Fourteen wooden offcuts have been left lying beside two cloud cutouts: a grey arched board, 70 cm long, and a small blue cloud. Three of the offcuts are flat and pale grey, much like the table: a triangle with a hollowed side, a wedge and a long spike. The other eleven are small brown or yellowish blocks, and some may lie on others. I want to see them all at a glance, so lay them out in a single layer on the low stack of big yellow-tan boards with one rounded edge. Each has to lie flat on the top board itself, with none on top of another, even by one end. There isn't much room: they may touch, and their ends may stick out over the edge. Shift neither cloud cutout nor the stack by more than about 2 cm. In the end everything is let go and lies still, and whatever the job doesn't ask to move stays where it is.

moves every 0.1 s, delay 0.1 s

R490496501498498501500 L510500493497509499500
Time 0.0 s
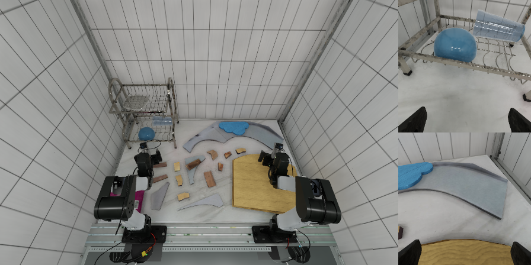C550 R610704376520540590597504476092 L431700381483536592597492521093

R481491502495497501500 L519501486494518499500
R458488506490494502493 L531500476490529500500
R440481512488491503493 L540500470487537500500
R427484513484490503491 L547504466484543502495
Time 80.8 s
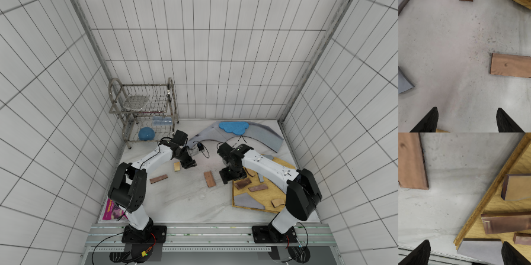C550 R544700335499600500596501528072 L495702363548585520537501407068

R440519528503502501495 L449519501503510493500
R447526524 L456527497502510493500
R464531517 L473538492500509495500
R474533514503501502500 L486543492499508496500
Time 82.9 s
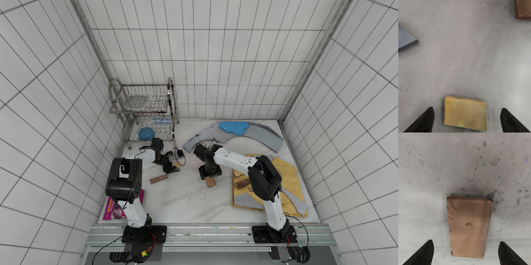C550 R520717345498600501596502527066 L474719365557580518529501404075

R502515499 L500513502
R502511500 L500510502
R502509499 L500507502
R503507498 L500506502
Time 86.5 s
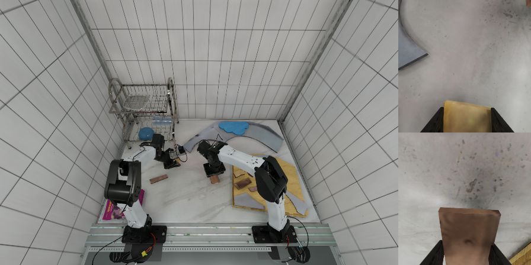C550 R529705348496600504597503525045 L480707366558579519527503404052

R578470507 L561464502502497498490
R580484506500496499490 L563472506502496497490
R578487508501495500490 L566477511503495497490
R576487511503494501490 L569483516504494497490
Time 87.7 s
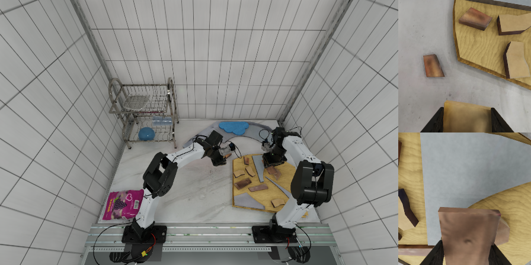C550 R606703356499600499598501520045 L544705366556582514526500403052

R566498516504491501490 L561494509503495496490
R550506513504492500490 L546500508503496497490
R537512513504493500490 L534506508503496497490
R519513512505493500490 L518507507503497497490
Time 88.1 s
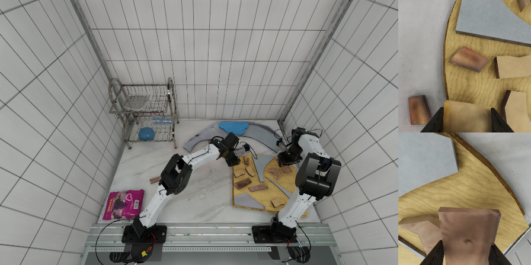C550 R627707358498600498598502522045 L562709367556582515527500404052

R509512512505495500490 L512504508503497496490
R504508510505496500490 L510497509504498494490
R503507508504498500490 L510494509505498493490
R502503507504498501490 L510495508505499493490
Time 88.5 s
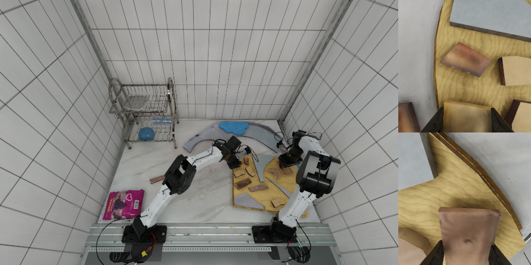C550 R629713359499600499597502526045 L563715367554583515528500404052

R502501506504499501490 L509496506504499494490
R502497506504499501490 L507496505503499496490
R501496505504499501490 L505495504503499496490
R501496504503499501490 L505495504503499497490
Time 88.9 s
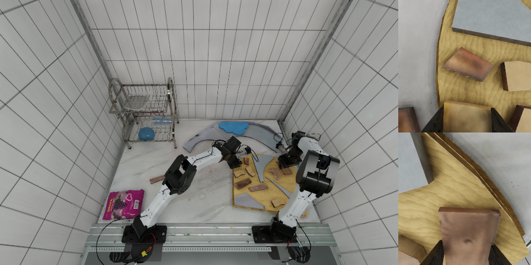C550 R629714360499600499596501526045 L564715367556581517528501404052

R501496504503499501490 L505495504503499497490
R501496504503499501490 L505495503502499497490
R501496504503499501490 L504495504502499497490
R501496504503499501490 L503496503502499498490
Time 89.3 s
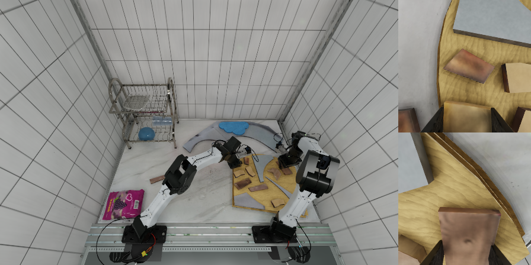C550 R630714360499600499596501527045 L565715368557581518528501404052

R500496504 L502496502
R500496503 L501496502
R499496502 L500496501
R499496501 L500496501
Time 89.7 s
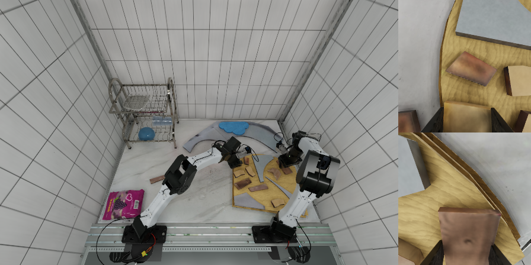C550 R630714361499600502596501528045 L565715368557580519529502404052

R499496500 L501496500
R500496500 L500496501
R500496500 L500496501
R500496500 L500496501
R500497500 L501496500
R500497500 L500496500
R500497500 L500496500
R500497501 L500496501
R500497501 L500496500
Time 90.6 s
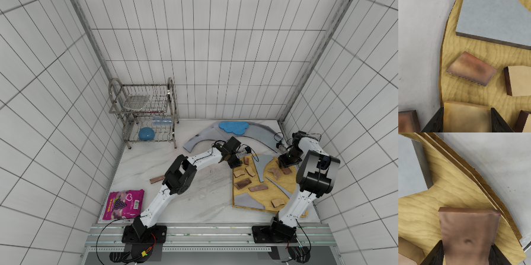C550 R630714361498600502596502528045 L565715368557580519529502404052

R501497501 L500496500
R501498501 L501496500
L500497500
L500497501
L500497501
R501499501500500500522 L500497500500500499519
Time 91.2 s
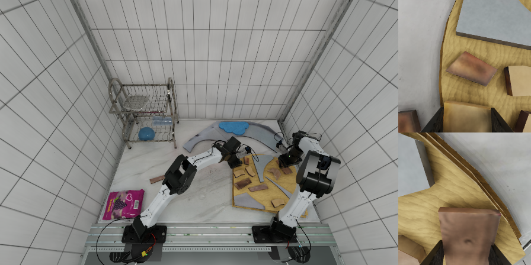C550 R630714361498600502596502528045 L565715368557580519529502404052

R501499501500500500522 L501497500500500499519
R500500501500500500519 L501497500500500499517
L501498499
R499502499 L501498499
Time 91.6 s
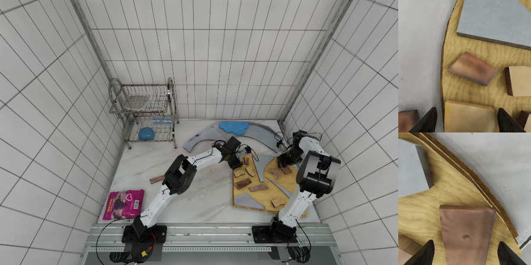C550 R630713361498600503596501528065 L565715369557580519529502404069

R499502499 L501498499
R500487500502500499500 L501474500501500498500
R500471501504500498500 L501450500502500496500
R497462502504502498500 L490441498503500496500
R494459503503503499500 L479440497503500496500
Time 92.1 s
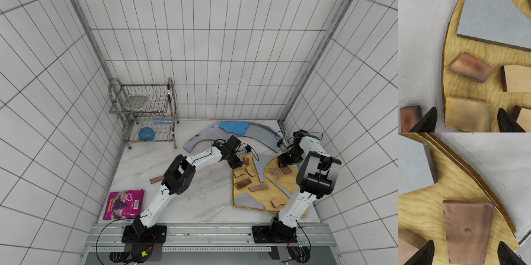C550 R630707361499600505596499527065 L564707368558579520530502405069

R479468505502510501500 L455460490
R465479505500516503500 L434486487499500502500
R449488509500522504500 L421507487497499505495
R441490513501526504500 L422510489499500503495
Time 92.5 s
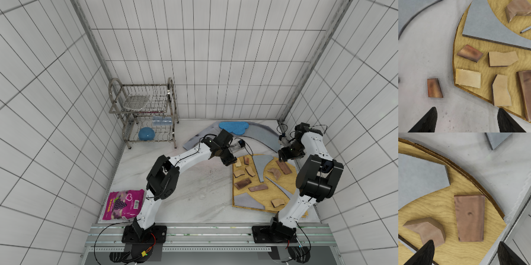C550 R623699364500600508598499517065 L545695363556580521533502406068

R440493517503531503494 L426507489501501501494
R440496519503535503494 L427505488502503500500
R441499521503537503495 L429503488502503500500
R443500522504538502500 L429505487502504500500
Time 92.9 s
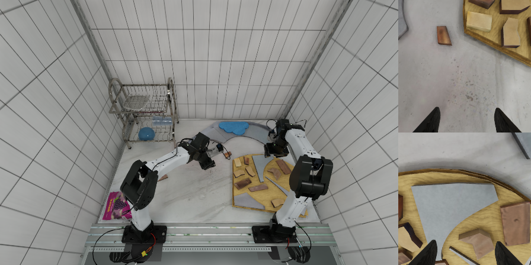C550 R602697369499600510600502492059 L517697359552582522537502407062

R444504522503539501500 L427508485501504501495
R444510522501539500500 L426510482499505502495
R445515522499539499495 L425511479497505503495
R446517521499539498495 L425512477496506503500
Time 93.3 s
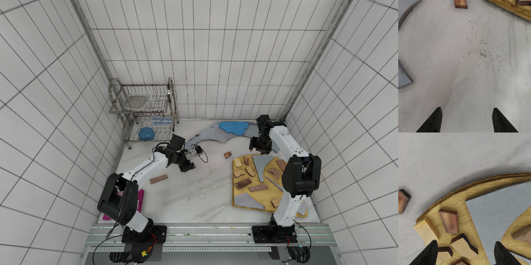C550 R581695375500599514592506461056 L490698356550583526541505409057

R449519519499538497500 L425514473495506503495
R451520518499537496500 L426515471494507503500
R456525516499535495500 L430518470494508502500
R460530515498534494500 L435520470494509501500
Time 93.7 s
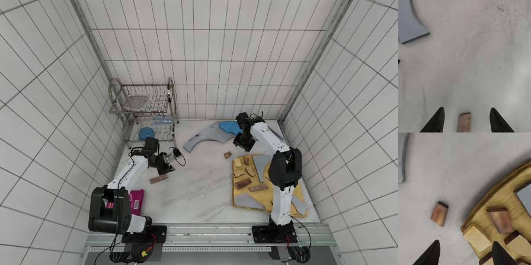C550 R564697381503599514578507438053 L465699353545585527544506410052

R469537510498529494500 L445528470494509499500
R475542508498525493500 L454534472494509498500
R487543504498518493495 L473543477494510497500
R494541505500513494495 L487545483495509496500
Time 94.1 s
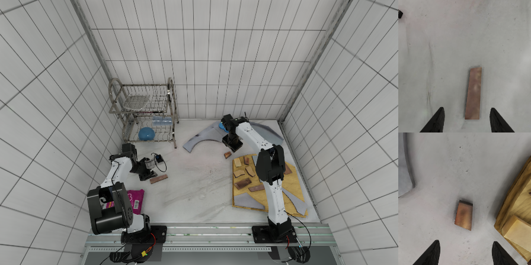C550 R552705384507599511561505421052 L444706347541587525544505410052

R500530505501508495500 L500532489498508496500
R503523504501505495500 L503518495500506496500
R503519503500503495500 L504507499500504496500
R503518501500502494500 L504505498499502495500
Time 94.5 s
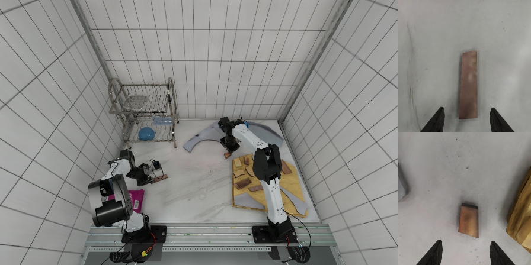C550 R550709385508599511554505416049 L441714344542588522538504408052

R504519500499501494500 L505505497498502495500
R503517499499501495500 L506505496497501495500
R501513499498500496500 L505505496497501496500
R500506499 L504503496498501497500
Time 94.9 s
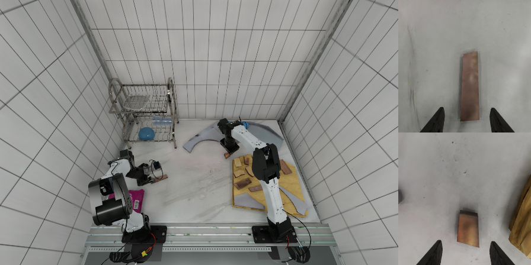C550 R551714385513599510553502415049 L441715344544587521537503407052

L502502497
R499496501 L501501498
R500495501 L501501498
R499495501 L501501498
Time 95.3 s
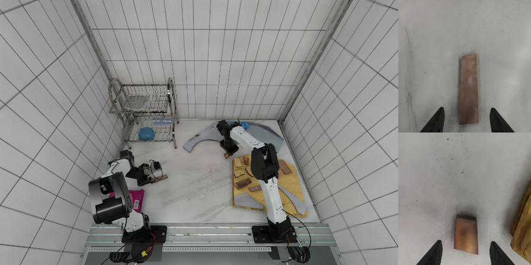C550 R551715385514598510553501415049 L442715344546586521537503407052

R499495501 L500501498
R499496501
R500498500
hold
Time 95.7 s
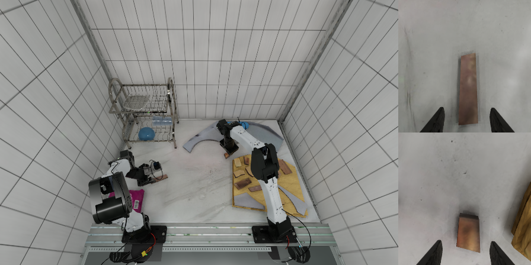C550 R551714386514598511553502415049 L442715344546586521537503407052

hold
hold
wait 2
R499506499 L500507499499500500492
R499512498 L501513499499500500492
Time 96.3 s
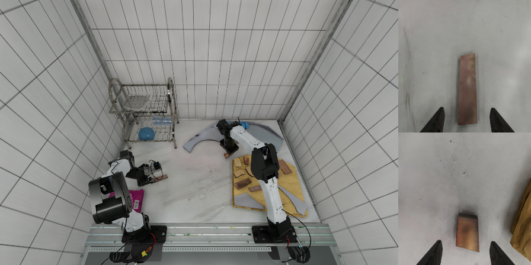C550 R551714385514598510553501415049 L442716344546586520537502407049

R499516498 L500517500
R499519498 L499515504
R498516500 L498511507503500502500
R498515501 L498509508504500502500
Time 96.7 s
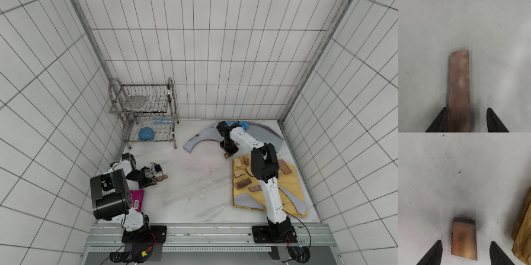C550 R551718384514599509553500415049 L443721342547586517537498407045

R498513501 L498509506503500501500
R498511501 L498510506503500502500
R498509500 L497510506502500503500
R498508499 L497510506502501503500
